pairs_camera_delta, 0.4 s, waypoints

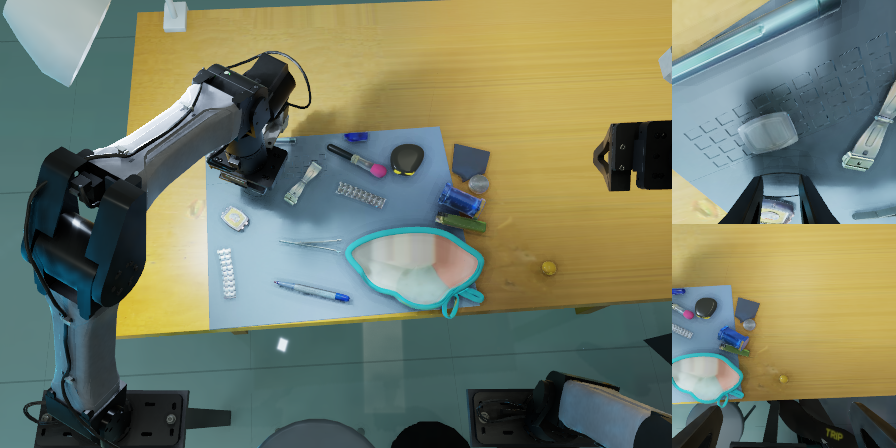R 342 -77 608, -4 -14 99, 100 -2 4, 92. L -130 -66 882, -2 36 93, 93 35 -12, 28. Camera 839, 1 -33 -94

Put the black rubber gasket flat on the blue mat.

R: position x=+0 y=+0 z=+0 | L: position x=+1 y=+3 z=+11 rotation rx=+0.6 ry=+0.7 rz=+1.2 grip=-1
